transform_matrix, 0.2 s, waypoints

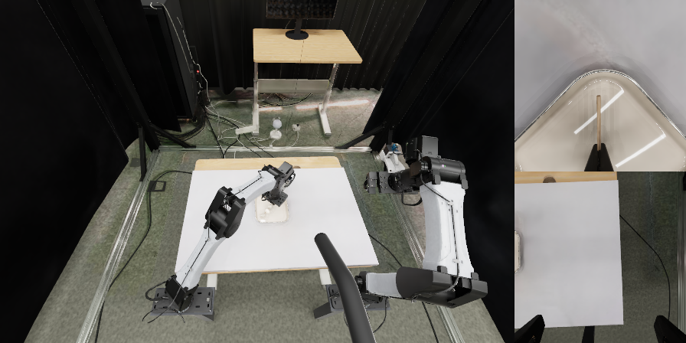R 279 -360 333, 45 -2 -89, -2 -100 0, 95. L 386 -38 50, 12 -11 -99, -67 -74 0, 1. Camera -121 70 924, 62 -3 -79, -2 -100 2
right matrix: 0.893 -0.025 0.450 0.279 -0.020 -1.000 -0.015 -0.360 0.450 0.005 -0.893 0.333; gripper: 0.095
left matrix: 0.731 -0.672 0.120 0.386 -0.663 -0.741 -0.106 -0.038 0.160 -0.002 -0.987 0.050; gripper: 0.001

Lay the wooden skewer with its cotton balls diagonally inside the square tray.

right matrix: 0.893 -0.024 0.450 0.279 -0.020 -1.000 -0.015 -0.360 0.450 0.005 -0.893 0.334
left matrix: 0.729 -0.674 0.116 0.384 -0.666 -0.739 -0.104 -0.039 0.156 -0.001 -0.988 0.044; gripper: 0.000
